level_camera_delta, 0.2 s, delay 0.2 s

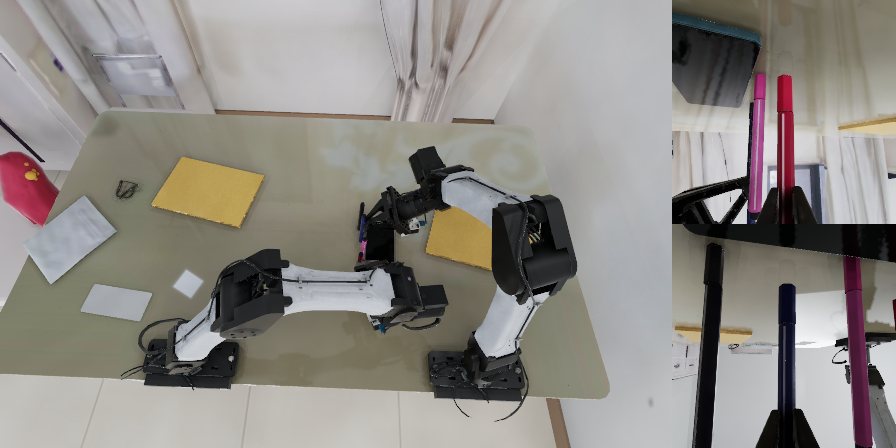R 82 754 426, -83 55 -10, 12 0 -99, 10. L 65 759 320, -21 64 74, -96 0 -28, 10. Camera 869, 1 87 49, 100 -1 0

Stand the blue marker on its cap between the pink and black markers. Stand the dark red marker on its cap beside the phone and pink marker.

R500523498501500500490 L498524498500500499490
